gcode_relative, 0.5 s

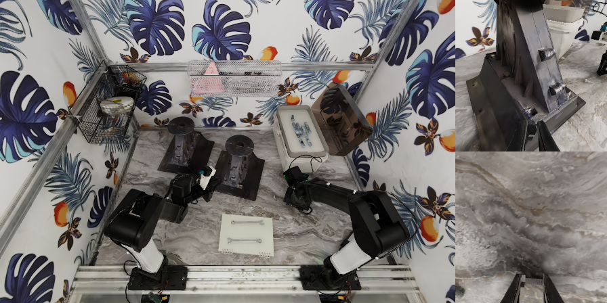R 288 -234 15, 26 -13 -96, -41 -91 1, 23. L 345 100 103, 60 -75 -26, -77 -63 5, 10. Camera -131 64 893, 63 0 -78, 0 -100 1

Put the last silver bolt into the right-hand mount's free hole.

T1 G91 G1 X-0.2 Y-0.4 Z-0.5 A0.0 B-0.2 C0.0 S0.0
T2 G91 G1 X0.6 Y-0.4 Z-0.5 A-0.3 B-0.2 C-0.1 S0.0
